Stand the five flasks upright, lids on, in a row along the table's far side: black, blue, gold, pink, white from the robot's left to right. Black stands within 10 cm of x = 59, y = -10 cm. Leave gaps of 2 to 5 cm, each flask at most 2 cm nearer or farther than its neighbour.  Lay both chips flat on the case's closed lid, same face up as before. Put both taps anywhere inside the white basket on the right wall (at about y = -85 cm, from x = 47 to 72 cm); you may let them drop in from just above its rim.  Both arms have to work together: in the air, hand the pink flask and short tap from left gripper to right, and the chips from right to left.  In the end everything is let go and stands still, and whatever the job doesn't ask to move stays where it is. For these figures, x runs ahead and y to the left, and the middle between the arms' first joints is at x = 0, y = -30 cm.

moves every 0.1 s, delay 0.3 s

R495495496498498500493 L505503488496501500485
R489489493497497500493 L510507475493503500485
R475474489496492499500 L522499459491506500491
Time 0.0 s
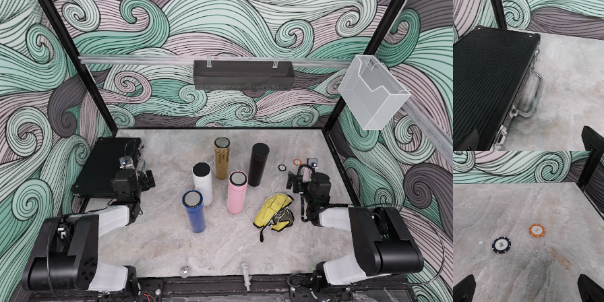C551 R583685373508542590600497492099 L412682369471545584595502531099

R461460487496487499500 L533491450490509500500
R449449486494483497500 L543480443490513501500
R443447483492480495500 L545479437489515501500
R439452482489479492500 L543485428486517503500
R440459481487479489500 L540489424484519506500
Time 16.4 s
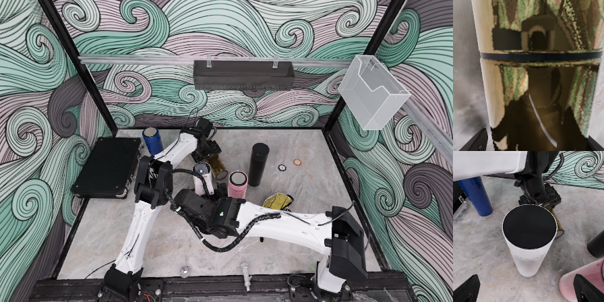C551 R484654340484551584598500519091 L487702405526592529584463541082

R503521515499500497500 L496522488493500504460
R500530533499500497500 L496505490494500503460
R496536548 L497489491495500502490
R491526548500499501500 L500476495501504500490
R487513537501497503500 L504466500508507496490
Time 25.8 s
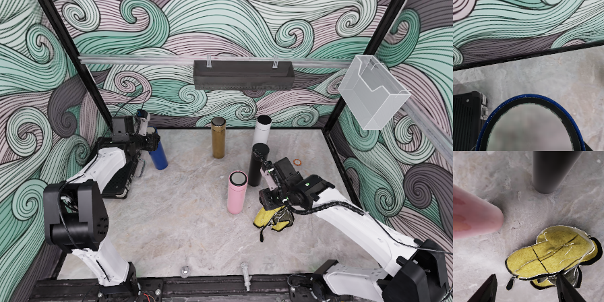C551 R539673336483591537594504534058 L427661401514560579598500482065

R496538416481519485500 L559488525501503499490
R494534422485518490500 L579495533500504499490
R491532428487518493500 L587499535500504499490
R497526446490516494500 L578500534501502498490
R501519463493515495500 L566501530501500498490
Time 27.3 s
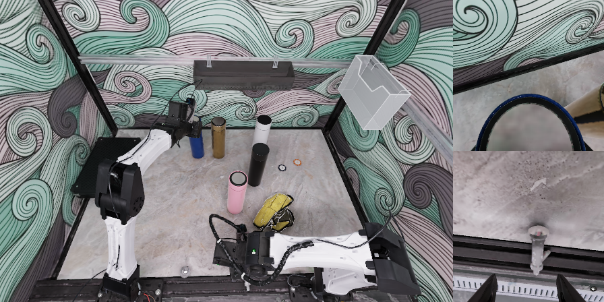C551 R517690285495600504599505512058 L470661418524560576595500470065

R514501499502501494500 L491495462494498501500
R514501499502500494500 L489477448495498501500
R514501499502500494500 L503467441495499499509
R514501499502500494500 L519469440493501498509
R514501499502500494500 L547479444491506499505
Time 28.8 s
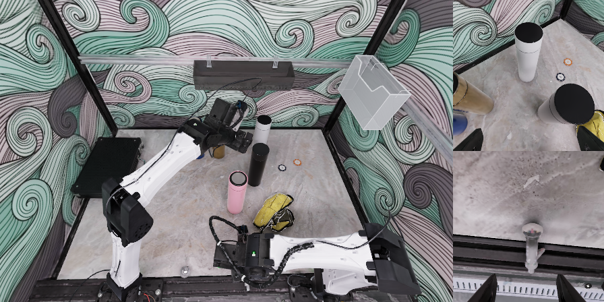C551 R519690285498600505599501512058 L518638380549565558579495438091

R506501501 L507524494497503507500
R505501501 L505514499499501503500
R504501501 L506508503501500500500
R503500500 L506508503
L506509502
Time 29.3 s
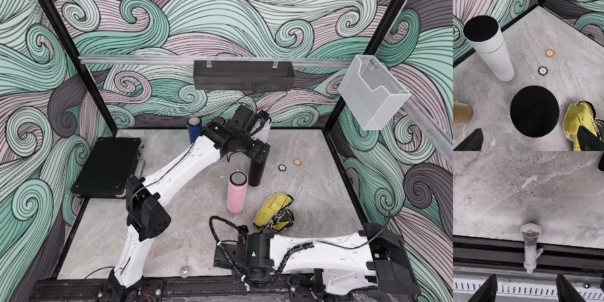C551 R519690285499600505599500512058 L530643375551570550571498429091

L504512500
L503513499499500503500
L504514498498500503500
L503514498498500503500
L503514499498500503500
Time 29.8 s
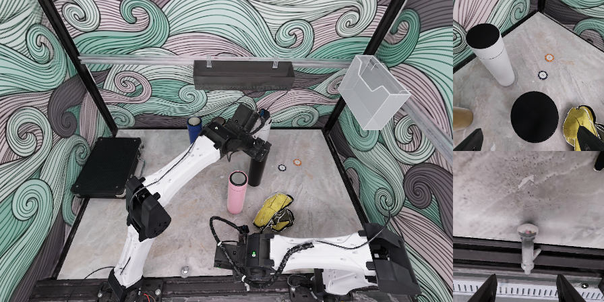C551 R520691285500600505599500512058 L531642376553567552571498429091

L502514499498500503500
L503514499498500503500
L503514499498500503500
L503514498498500503500
L503514499498500503500
L503514499498500503500
R504510500500500498500 L504526498497500504500
R509519500500500497500 L505537498496501506500
R507530502 L509555500495500507500
R500535503 L513565502495500508500
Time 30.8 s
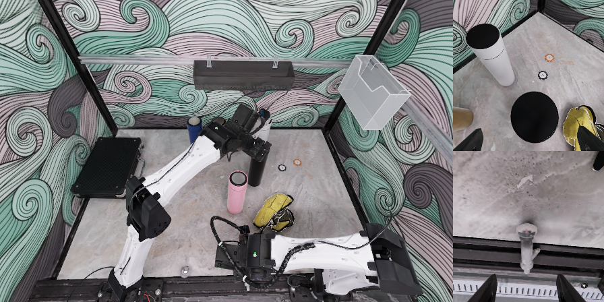C551 R521691285500600505599500512058 L531642376553567552571498429091

R493532503 L516571506496499507500
R490529503 L517573508497499506500
R489519503500500503500 L514559505498499504500
R492515503 L511542504
R493510502500499501460 L508527502
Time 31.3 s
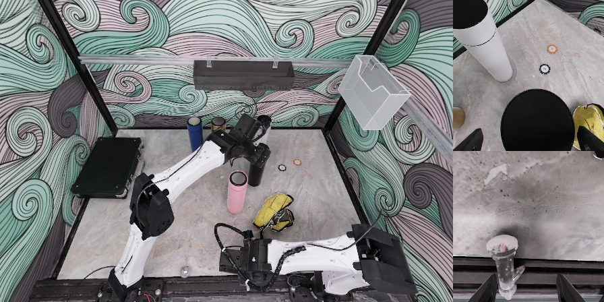C551 R525701284505600505599495512058 L534656377550571549571499429091

R494508502500500501460 L507521500
R498507501500500500461 L504524498499499503460
R499507501500500499476 L503526497498499504460
R497492501500499500476 L502527495497499505460
R495478501500499501476 L500527495497499506460
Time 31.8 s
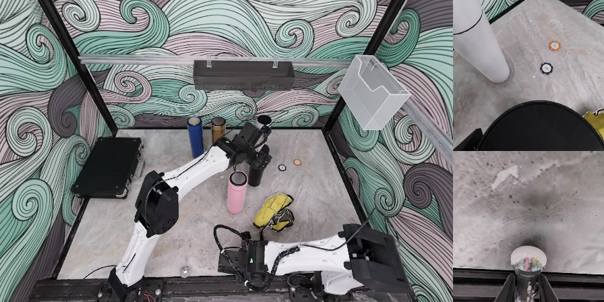C551 R523704285502600506599497512024 L536664380551570549570499429081

R501468508502500501490 L501508496498499504460
R504460514505501502490 L503489497500499502460
R520454529509504502490 L498476497501499501490
R534451540513506500490 L494464499503499499490
R545446549516508498490 L479471507504497498490
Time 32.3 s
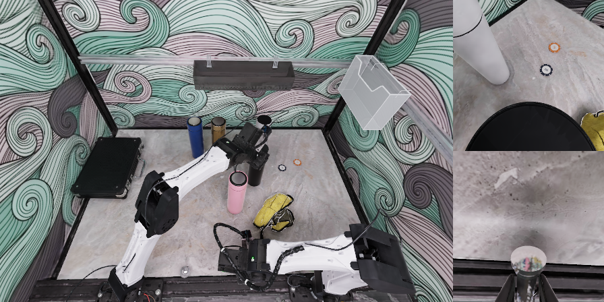C551 R524699285502600506599498511024 L536664380551570549570499429064

R549442552519507497490 L464478512504495497490
R551441553520507495490 L440479520504492497490
R552441554520507494490 L425475527505489496490
R552441554520507493490 L420470529507489496490
R551440554521507493490 L422469525508490495490
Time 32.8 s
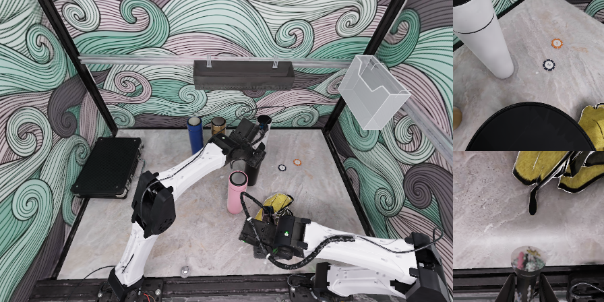C551 R537680301499597523600502496024 L530661380548573549572499430064

R547436557523507494490 L425472519508492496490
R543432561526507495490 L426478515507493496490
R542433563525506493490 L425482516507493497490
R542436565523506491490 L423484517506493498490
R543434565523507490490 L426488526505492498490
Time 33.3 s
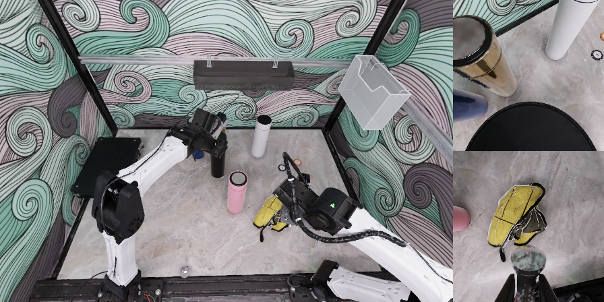C551 R558659322510589544597501477024 L493658389539573557583499444064

R544431566524507490490 L429491534505491499490
R545426565526507490490 L439496543503489499490
R546421564528507490490 L448501552501488500490
R547419564529507488490 L467506556501489500490
R548418563529508487490 L480511551500490500490
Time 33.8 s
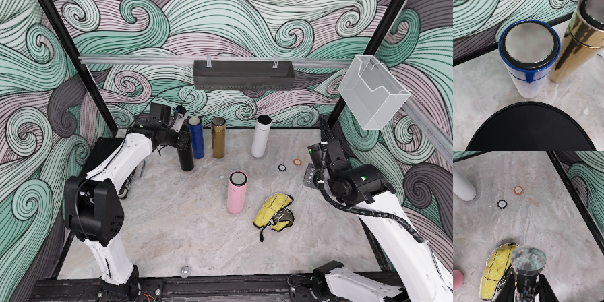C551 R577639342525576560592499461024 L458657398529572563591499459064

R550416563529508485490 L492518535500492500490
R551413562530508485490 L497522524501494499490
R553411561530508483490 L501521512502496499490
R554410559530508482490 L502517510504497499490
R555411559530508480490 L502518506501497500490
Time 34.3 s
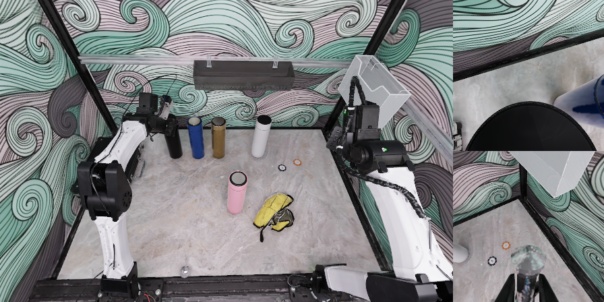C551 R597616363543556571586499449024 L445661416520572567596500471064

R556413558529508480490 L501522501498497500490
R557421559527506480490 L501524497495497501519
R558427560525505481490 L500527496494497501519
R552450556518502486490 L498517484492498501517
R545470553512499490490 L496507475491498501500
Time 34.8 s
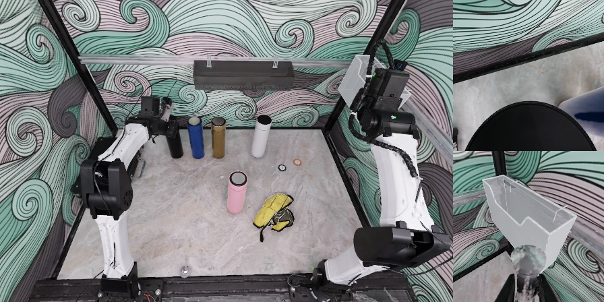C551 R618595385559529575579498438024 L445664418520569569596500472065

R530483539507497494490 L493490459491499500500
R520488528505496495490 L489472448493499500500
R509488516504496496490 L489467452495499500500
R504485510505496496490 L491474462496499500500
R502482506506496496490 L496496476495500500500
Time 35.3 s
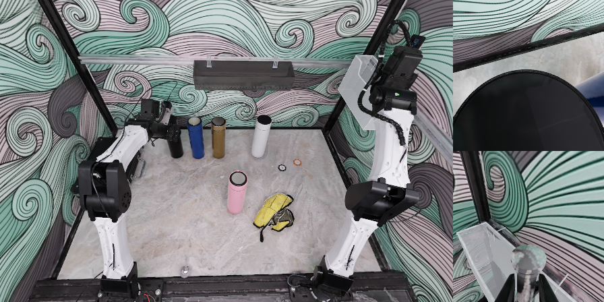C551 R639587405567515573574497433024 L444664412519573565596499473082

R502483506506497496490 L499516484492500500500
R501478506509497495490 L499513497496500500500
R500473507512497495490 L499499508502499499500
R500476507511497495490 L499498508
R500476507511497495490 L499499507
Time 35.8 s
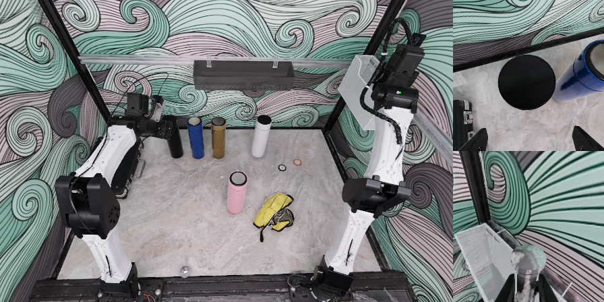C551 R640587407566515574575496434024 L442651403519571568596499474082

R500477507511497495490 L500503505
R500477507510497495490 L500505503
R500478507510497495490 L500506502
R500478506510497495490 L500506502
R500480506509497495490 L500506502
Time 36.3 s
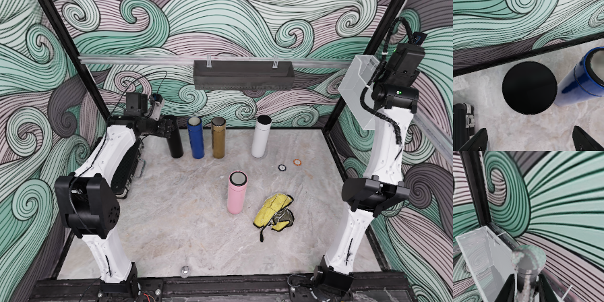C551 R640586407566514574575497434024 L441649405519569570597500474082

R500480506509497495490 L500506502
R499476503510497495490 L500506502
R499471501511497495490 L500506502
R498469500511497495490 L500507502
R498466498512498495490 L500506502
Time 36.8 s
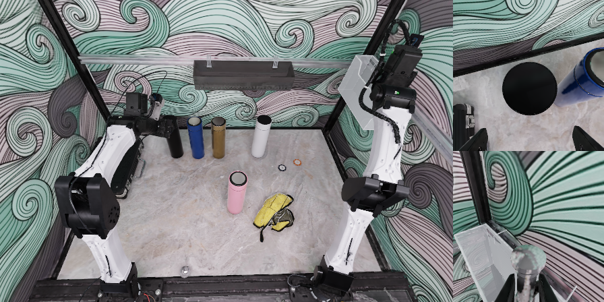C551 R640588409566515574575496434024 L441649405519568570597500474082

R498469499511498495490 L500506502
R500478503509498496490 L500506502
R500482505508498496490 L500507501
R500482505508497496490 L500508501
R500483505508497496490 L500508501
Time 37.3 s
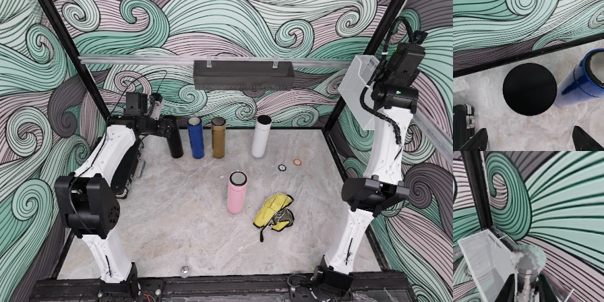C551 R640585408566512574575498434024 L441649405519568571597500474082

R500484505507497496490 L500508501
R500482504508498496490 L500508501
R499472500510498495490 L500508501
R499471500510498495490 L500507501
R499471500510498495490 L500505500
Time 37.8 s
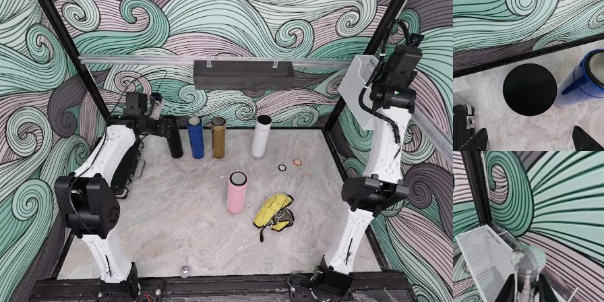C551 R640588409566514574575497434024 L441649405519568571597500474082

R499476502509498495490 L500502500
R500485505507497496490
R501490508506497497490
R500488507506497496490
R500479502509498496490
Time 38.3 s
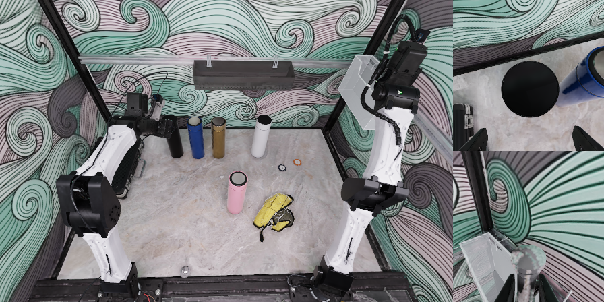C551 R640583407566510575575498434024 L441651405519569570597500474082

R499475501510498495490
R499470499511498495490
R498466497512498495490
R497462496513498494490
R497465497512497495490
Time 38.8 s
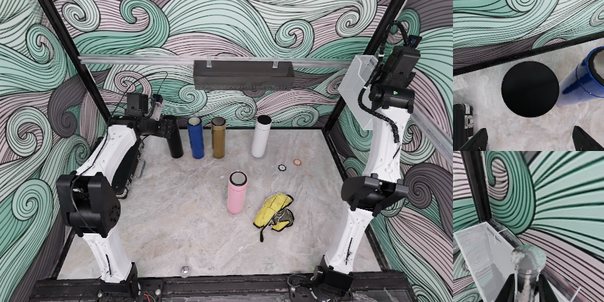C551 R641590410566516574575496434024 L441651405519569570597499474082

R497467497512497495490
R500500500500500500490 L500500500
hold
R499494499
R500486501506499498490
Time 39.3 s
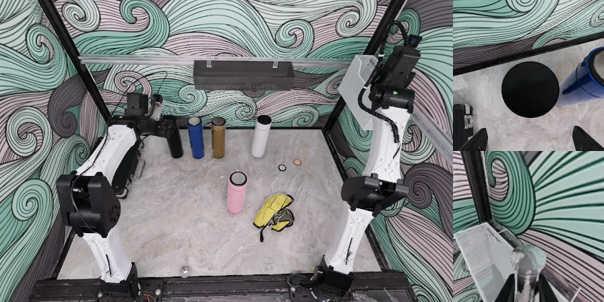C551 R641590410566516574575496434024 L441651405519569570597499474082

R500482501507499498490 L500502499
R500481501508499497490
R499480502508499497490
R500481503508499497490 L499501500
R500480502508499497490 L499500500
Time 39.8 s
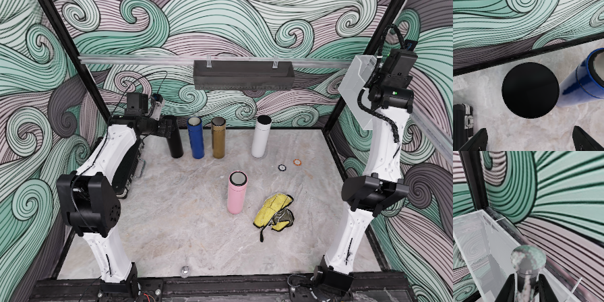C551 R641594409566522572575493434024 L441650406519569570597499474082

R501480502508499497490 L499499501
R500480503509499497490
R500480503509499497490
R500480503509499497490
R500480503508499497490
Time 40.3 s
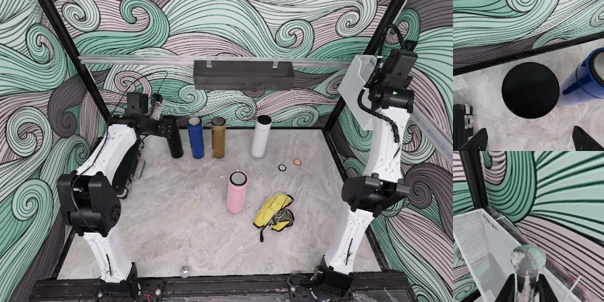C551 R640594409566522572575493434024 L441650406519569570597499474082

R500480502508499498490
R500480502508499498490
R500485504507499498490
R501492507506499498490
R501495508505499499490
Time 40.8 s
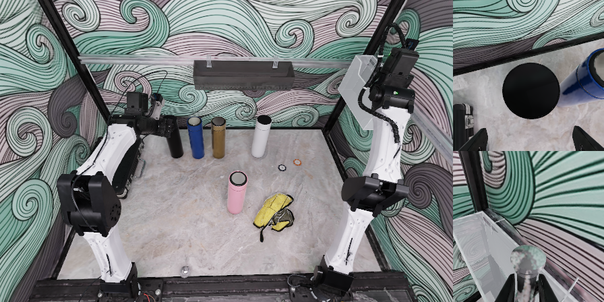C551 R640592408566520572575493434024 L441650406519569569597499474082

R501493507505499498490
R500480502509499497490
R500480502509499497490
R500481502508499498490
R499481502508499498490
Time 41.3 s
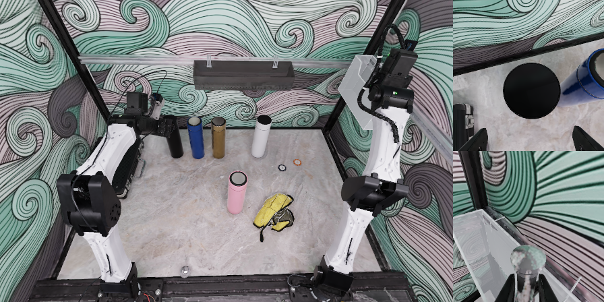C551 R641594409566522572575493434024 L441650406519569569597499474082

R500486501506499498490
R502500502501500500490
R502504501499501500490
hold
hold
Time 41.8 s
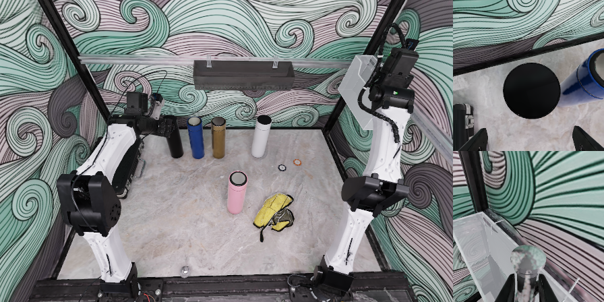C551 R641593409566521572575493434024 L441650406519569569597499474082

R502499500
R502499500
hold
hold
R501498502
R500498503
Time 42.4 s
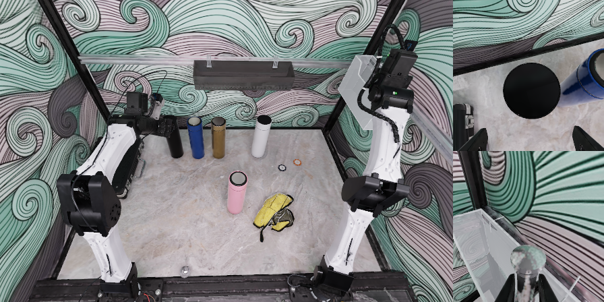C551 R641594409566522572574492434024 L441650406519569569597499474082

R500498503
R501497504
R501498504
R500497504
R501498504
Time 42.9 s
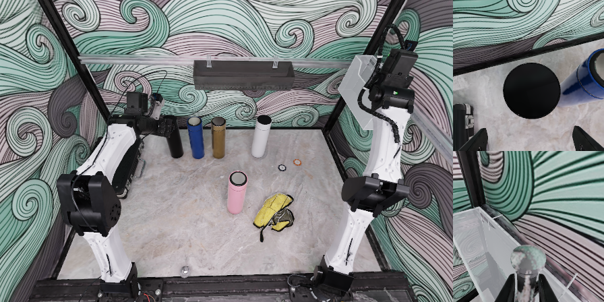C551 R641594408567523571574492433024 L441650406519569569597499474082

R501497504
R499493501504499499490 L500506485496497501474
R498488498506499498490 L501512470492495501474
R497479496512498496490 L506520446486490502485
R497472494517497494490 L510520428483486502500
R496468494519496493490 L518517415483484503500
R497464496520496493490 L518519409483482503500
R498467498516496494531 L513526406481479503500
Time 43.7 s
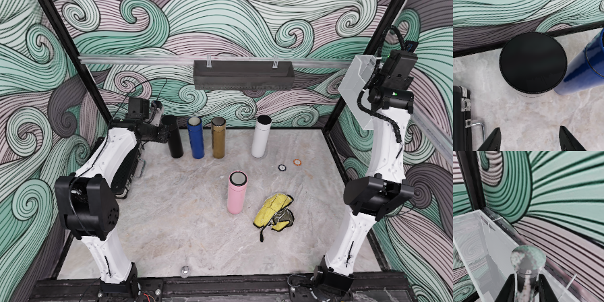C551 R641593407567520572574493433024 L441657398515576563598498480056

R498471497513497495531 L509530406481478503500
R498473495510497495526 L508532406481478504500
R497477495508497496500 L507532405481478504500
R491480487506498497500 L505531405482478504500
R484481479505498497500 L503531405483478503500
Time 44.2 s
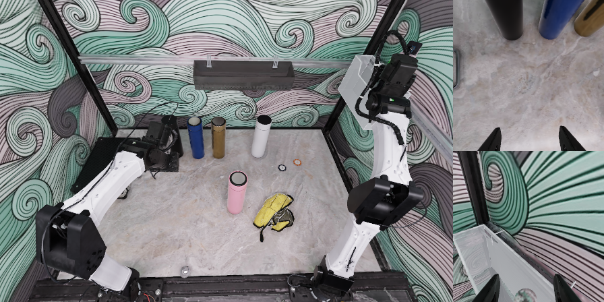C551 R641590407567508574574499433053 L452665364505589546600496496056

R468481459504499498500 L502531404482479503500
R455476443505499498500 L503531404482480502500
R453475446505499498500 L502530405482480502500
R462475456506500498500 L501531405482480502500
R482485476505501499500 L503529412483481499500
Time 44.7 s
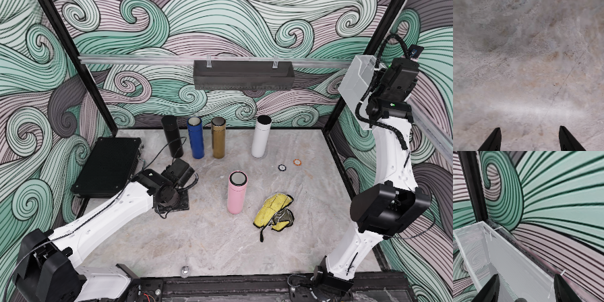C551 R637590400567509573574498433053 L461676329499597526599497514056

R494502493 L507528419485481497500
R497506508499499500500 L503521438488483497500
R496502514500497499500 L500516454491484498500
R495500514500497499500 L495509475494487500500
R495499511500497499500 L491506486497491502500
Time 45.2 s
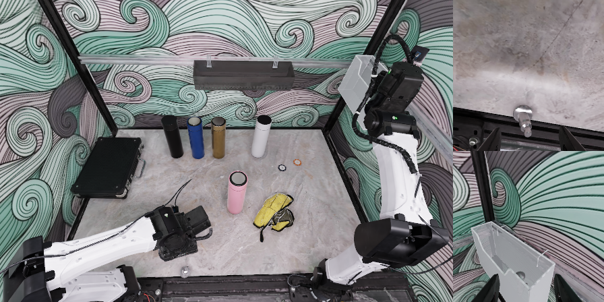C551 R627583386568505573573500432053 L469687296501600507596498527056

R494498508501497499500 L492502493498496504500
R494497505501497499500 L495499496499499505500
R494497505501497499500 L494499496499500505500
R494497505501497499500 L493499496499501504500
R494497505501497499500 L490500495499501505500
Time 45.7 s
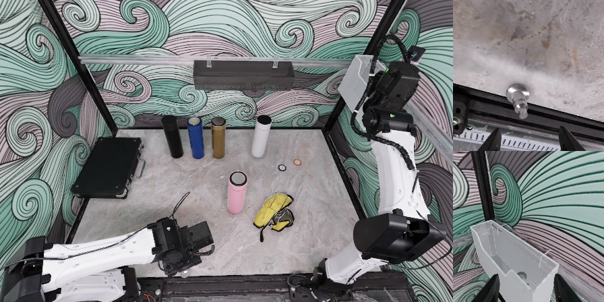C551 R627584388568506573573499432053 L471689289505600501592495538056

R494497505501497499500 L489501495499501505500
R495497505501497499500 L489501495499501505500
R497497504 L488501495499501505500
R498497503 L488501495499501505500
R499498503 L488501495499501505500
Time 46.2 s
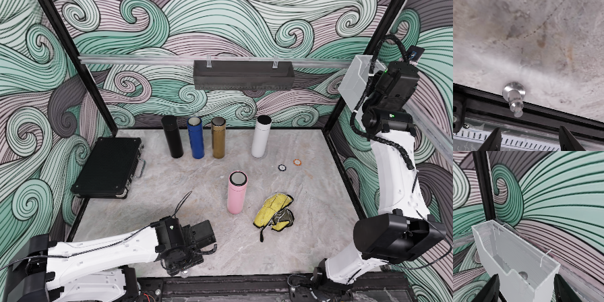C551 R626584388568506573574499432053 L473688290505600501592495538056

R499498503 L488501495499501505500
R499498503 L488501495499501505500
R499498503 L489501495500500504500
R499498503 L492501496500500503500
R499498503 L494501498
R499498502 L495501500
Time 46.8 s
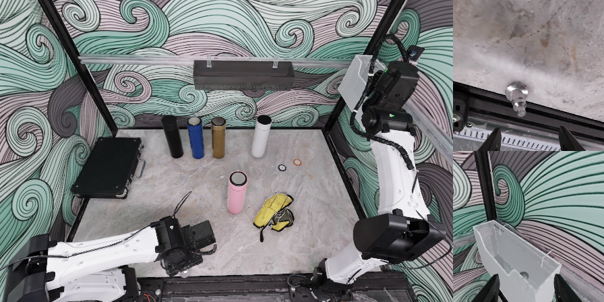C551 R626584388567505574574499433053 L472688289503600500593497538056

R499499501 L495501500
L495501500
L495501500
L495501500
L496501500
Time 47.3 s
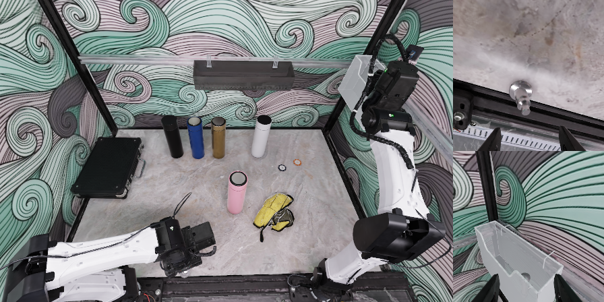C551 R626583389567505574575500433053 L471688288502600499593499537056

L496501500
L496501500
L496501500
L496501500
L496501500
L496501500
L496502500
L497502500
L498501500
L498501500
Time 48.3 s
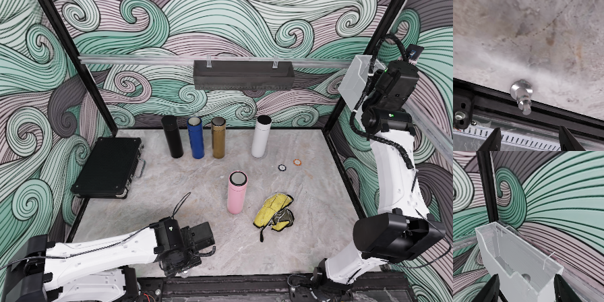C551 R626583389567504575575500433053 L471688288502600500593498538056

L498501500
hold
hold
L499501500
hold
hold
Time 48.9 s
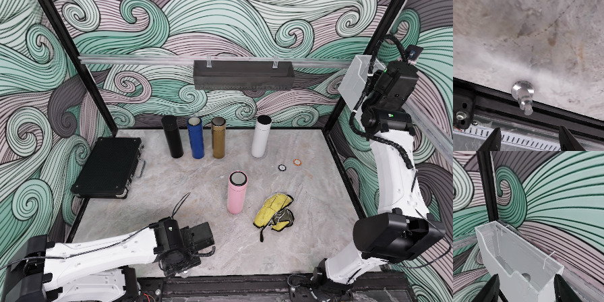C551 R626584389567505575575499433053 L470688288501600500592499538056

hold
L494507501500501503500
L490513501499501504500
L491520502499501504500
L496524503
L501528505
L504532505
L507526506501501497500
L509519506502501496500
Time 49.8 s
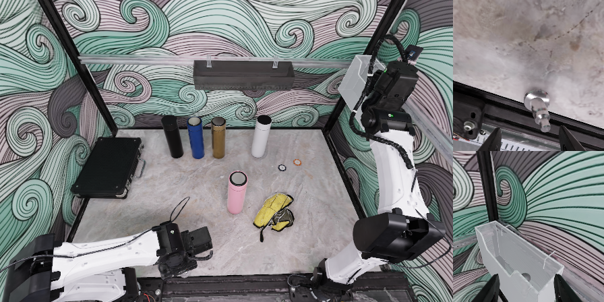C551 R626584389567505575575499433053 L466695287495600498593505537056

L510511507502501496460
L508507506501501496460
L505504504501501498463
L503504503500501499480
L505491504501501498480
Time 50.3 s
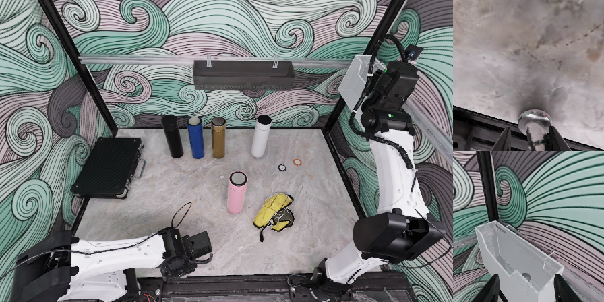C551 R626584389567505575575499433053 L466703287496600499593505537029

L506478504501501497480
R493502495500496500540 L509466510504502498490
R487506490500493500540 L512459516508504499482
R468515484501481500521 L518456529516509501483
R452518482504470500500 L522454540523512503483
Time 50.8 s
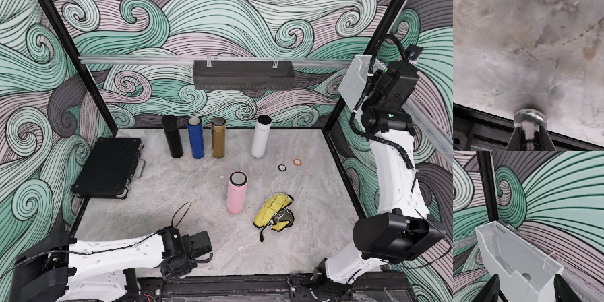C551 R626584389566505575575499434063 L466700287497600499593503537018

R435523480506459500500 L535444551531513492490
R424523481509452500500 L546434559536512481490
R418525482510448500500 L548428560533511469490
R416527482511446501500 L552422560530510461490
R416527479511445502500 L552421558522510454490
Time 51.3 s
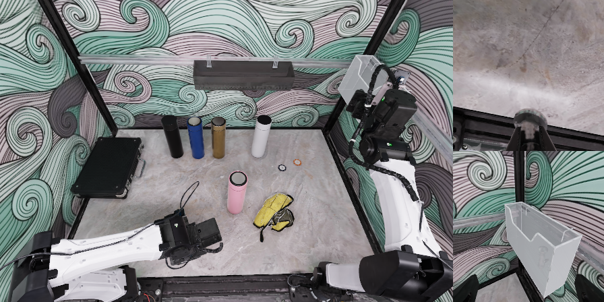C551 R611595379542507591591500458093 L476682299503597522596491528018

R415527476511445502500 L556420556517513449490
R417525470510445503500 L562422553509519446490
R418524466509446503500 L566423550506525444490
R418528465506446503500 L567427545502532444490
R420533465504446503500 L565425541501536444490
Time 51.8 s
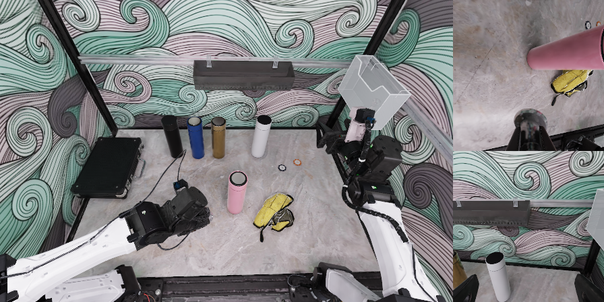C551 R580611369478499598597504522093 L488661320544578545582445516018

R420534462503446502500 L559423535502539446490
R423535460502447501500 L551420530503539447490
R428529458503450500500 L538426519505534456490
R433525458504453500500 L526435509507528466490
R445512471505466500500 L514445499510520476490
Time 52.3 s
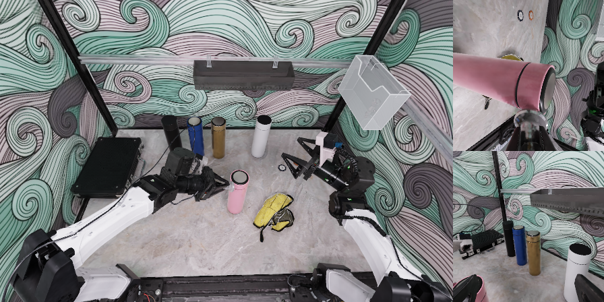C551 R550627357422493563562507578093 L505651341587545522543411514018

R455501485505477500500 L507454497511514483490
R461495499502490500500 L503463497512509487490
R461495510498497500500 L502469499512507490490
R468499517495502500500 L501473502512505491490
R476504522493506499500 L501475502511504492490
